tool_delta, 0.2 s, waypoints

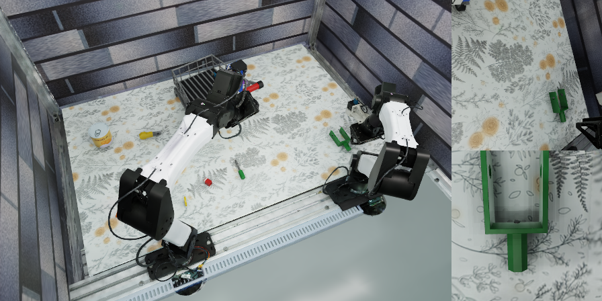R 448 879 686, -6 97 24, 94 -2 33, 32. L 66 687 653, 48 60 64, 76 -65 5, 50. Camera 955, 0 81 59, 100 0 0

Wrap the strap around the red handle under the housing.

R502497507504501499501 L499500501501499499501
